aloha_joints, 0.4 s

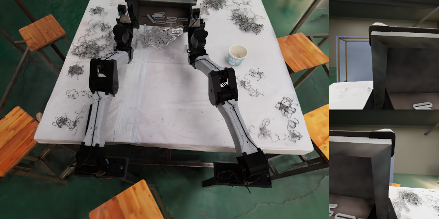R joints 18 172 145 50 13 -8, 721 -83 202, 92 6 38, 5 -100 3, 11. L joints -4 165 131 57 1 1, 734 228 212, 91 -7 40, -7 -100 -2, 11. Camera -83 -5 728, 45 5 -89, 6 -100 -3
[-0.068, 2.878, 2.294, 0.998, 0.009, 0.014, 0.11, 0.319, 3.008, 2.530, 0.877, 0.235, -0.137, 0.11]

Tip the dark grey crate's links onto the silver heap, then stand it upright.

[-0.057, 2.882, 2.326, 1.159, 0.029, 0.004, 0.00, 0.324, 2.989, 2.545, 1.057, 0.205, -0.237, 0.00]
